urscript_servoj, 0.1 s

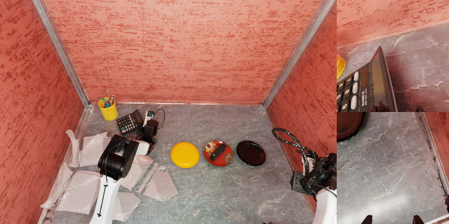R joints -41 57 57 -66 -6 -21, 174 -439 181, 35 -21 -91, -35 -93 8, 40. L joints -21 135 76 33 -38 8, 569 199 35, 88 32 -34, 18 -90 -39, 36. Camera -64 66 870, 65 -1 -76, 0 -100 2
servoj([-0.7137, 0.9945, 1.0032, -1.1585, -0.0974, -0.3583]) # right
rq_move(147) # right
servoj([-0.3612, 2.3555, 1.3263, 0.5808, -0.6668, 0.1394]) # left
rq_move(157) # left

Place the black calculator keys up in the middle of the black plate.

rq_move(146) # right
servoj([-0.3784, 2.3389, 1.3908, 0.3689, -0.7382, 0.1068]) # left
rq_move(156) # left
